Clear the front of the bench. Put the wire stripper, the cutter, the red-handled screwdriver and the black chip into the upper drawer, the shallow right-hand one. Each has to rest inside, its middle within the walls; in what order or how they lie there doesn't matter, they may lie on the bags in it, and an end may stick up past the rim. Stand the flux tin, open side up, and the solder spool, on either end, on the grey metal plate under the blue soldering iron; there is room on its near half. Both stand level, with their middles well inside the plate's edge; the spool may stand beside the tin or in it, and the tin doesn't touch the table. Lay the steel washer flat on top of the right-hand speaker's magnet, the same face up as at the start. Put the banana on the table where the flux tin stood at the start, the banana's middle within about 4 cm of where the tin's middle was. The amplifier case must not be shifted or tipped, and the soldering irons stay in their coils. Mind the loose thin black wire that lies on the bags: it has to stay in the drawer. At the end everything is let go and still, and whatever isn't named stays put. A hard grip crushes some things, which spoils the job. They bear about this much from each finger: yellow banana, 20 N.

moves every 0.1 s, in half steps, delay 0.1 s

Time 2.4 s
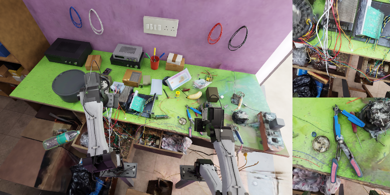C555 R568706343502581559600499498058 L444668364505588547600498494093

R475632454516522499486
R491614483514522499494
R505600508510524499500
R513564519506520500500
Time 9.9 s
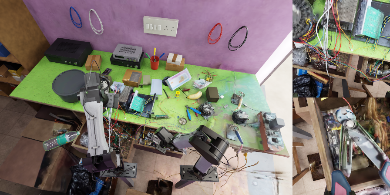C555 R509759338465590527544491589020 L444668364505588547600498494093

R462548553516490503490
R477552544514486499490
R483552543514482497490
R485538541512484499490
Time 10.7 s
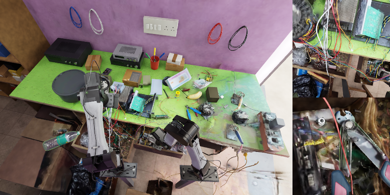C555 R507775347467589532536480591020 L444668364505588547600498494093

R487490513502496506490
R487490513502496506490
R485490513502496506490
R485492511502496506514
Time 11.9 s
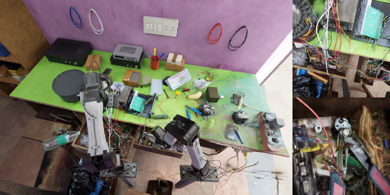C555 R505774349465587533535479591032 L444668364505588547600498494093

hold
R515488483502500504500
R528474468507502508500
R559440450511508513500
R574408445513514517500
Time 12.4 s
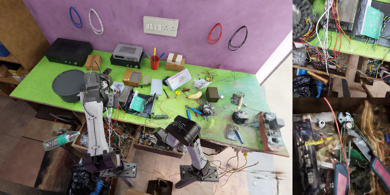C555 R510770345461585536536478591032 L444668364505588547600498494093

R592388469509530513500
R593376505503544512500
R597366533503556512506
R595362543505560514506
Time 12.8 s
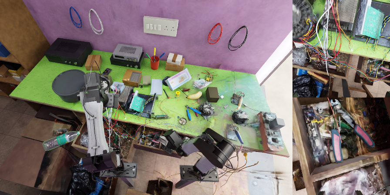C555 R527751339465584541553481583035 L444668364505588547600498494093

R595372563503566514511
R591374590501574514508
R592398612495580514500
R595418622493586515500
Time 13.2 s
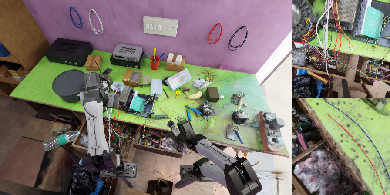C555 R544733349479584550582487556046 L444668364505588547600498494093

R599444623489586515500
R601460621485586515500
R597488601489568513500
R590510582495552508500
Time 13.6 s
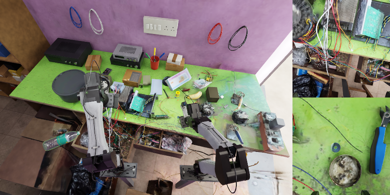C555 R559727369494587549599497517046 L444668364505588547600498494093

R566522547498530504500
R542518531500516502500
R521504519502508500500
R511496513
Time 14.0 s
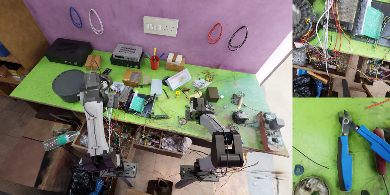C555 R567731373499588547600499504046 L444668364505588547600498494093

R505492512
R505492512
R505492512
R505492512
R505492510
R504494506
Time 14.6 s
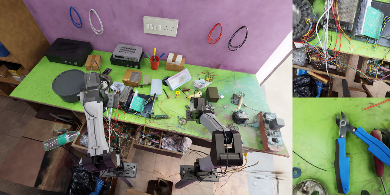C555 R568731374500588548600499503046 L444668364505588547600498494093

R502498504
R502500500
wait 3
R499518512
R498538524
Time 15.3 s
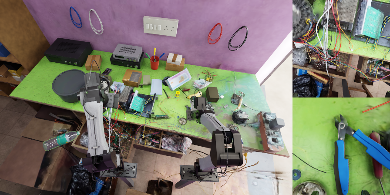C555 R568731376500587549600499503046 L444668364505588547600498494093

R496556528
R496560526
R495550520
R495540516
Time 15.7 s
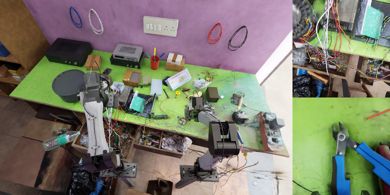C555 R568740381500588548600499502046 L444668364505588547600498494093

R495520510
R496510504
R496502502
hold
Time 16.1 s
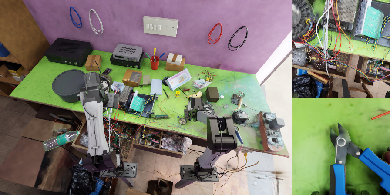C555 R568742382500588548600499502046 L444668364505588547600498494093

R496502500
R496502498
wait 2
R500502500500498500460
R500502500500498500460
R500502498500498500477
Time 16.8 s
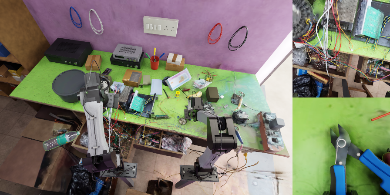C555 R568742382500588548600499502024 L444668364505588547600498494093

R500502498500498500477
R500502498500498500477
hold
hold
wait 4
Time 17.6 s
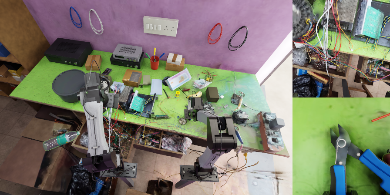C555 R568742383500588548600499503024 L444668364505588547600498494093

hold
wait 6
R498478496
R494456494
R490404495
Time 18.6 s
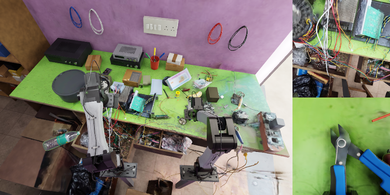C555 R568742380500589545600499503024 L444668364505588547600498494093

R486354507508500499490
R462346495526484500490
R440364468538470501490
R422432415534454504490
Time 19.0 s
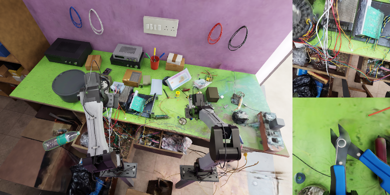C555 R564724376497587550600498509024 L444668364505588547600498494093

R413494380526442502490
R409526370524436504490
R407524374527432506490
R405520380527432508490
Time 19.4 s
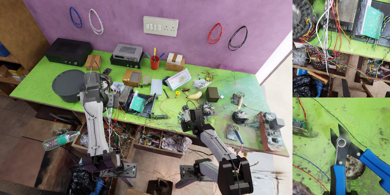C555 R551728354479580557592497538024 L444668364505588547600498494093

R403522381525432510490
R402540391508438505490
R401556399494444498490
R404580417475456484490
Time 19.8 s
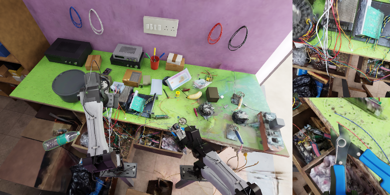C555 R534735335455575549570496571024 L444668364505588547600498494093

R413600430462468473490
R417606466466476466490
R406590501478478473490
R383548569506478498490
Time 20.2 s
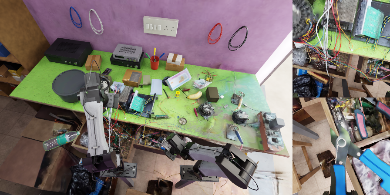C555 R521756324464591520553502585024 L444668364505588547600498494093

R377530605521476515490
R398524612529474518490
R415528604529474514490
R453542578526482500490
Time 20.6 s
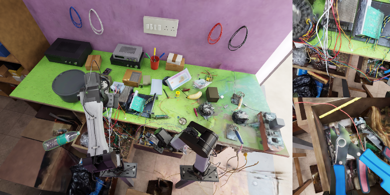C555 R504763341455585527543494590024 L444668364505588547600498494093

R480552562528492492490
R499544542523498488490
R509534535519504487490
R500512532513504491490
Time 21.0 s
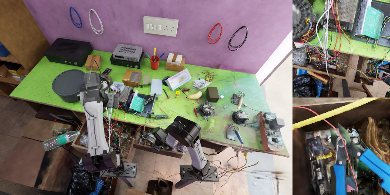C555 R503772346457584533539484591024 L444668364505588547600498494093

R494498528512504497490
R488492525510502499490
R487492521508502501490
R489492519506502502490
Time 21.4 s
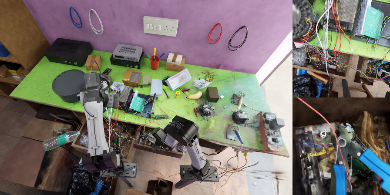C555 R504773347460584536539481590024 L444668364505588547600498494093

R489494519
R489494517504502502514
R493496511502502500513
R496498504502500500511
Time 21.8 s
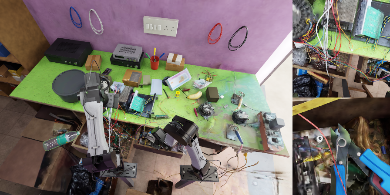C555 R502772350459583538540479589036 L444668364505588547600498494093

hold
R504502496
R504502496
R504502496
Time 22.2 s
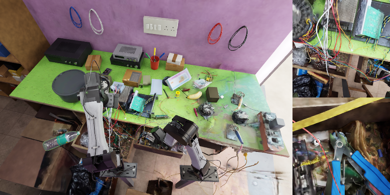C555 R502772350459583538540478589036 L444668364505588547600498494093

R504502496
R504502496
R504502496
R504502496
R502502496
R502502496
R504502498
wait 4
R513488485500504502500
R526476470500506504500
R551444452503510508493
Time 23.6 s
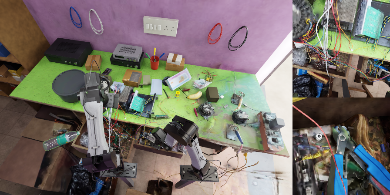C555 R507773347462584537540479589036 L444668364505588547600498494093

R562412443507516516493
R572386469505524520500
R578374502501532520500
R577364537500538522500
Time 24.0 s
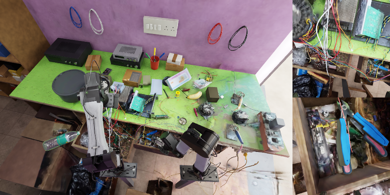C555 R522758338463584540549481585029 L444668364505588547600498494093

R574358549502536526500
R576366555502538526500
R573364571506538526500
R584384584506544522500
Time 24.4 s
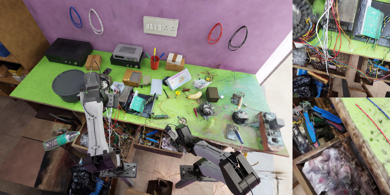C555 R540740344470583546572488568029 L444668364505588547600498494093

R597406591503548518500
R607430595499554514500
R613446596497556510500
R617462596495558510500
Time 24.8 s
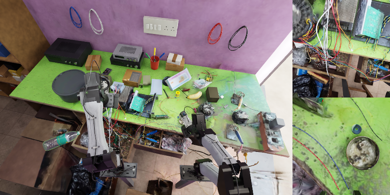C555 R559730357482583553591493541029 L444668364505588547600498494093

R621472594497558510500
R608494581499546510500
R593508570501534508500
R564512550502520506500
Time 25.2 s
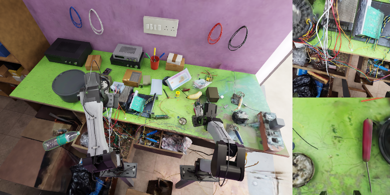C555 R578731368494586551599498515029 L444668364505588547600498494093

R539506537506510506500
R518492529508502503500
R508484524508500503500
R504480522508500503500
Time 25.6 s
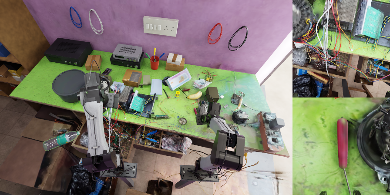C555 R582734370496586551599499510029 L444668364505588547600498494093

R504480522508500501500
R504480522508500501500
R504480522508500501500
R503482518506500502500
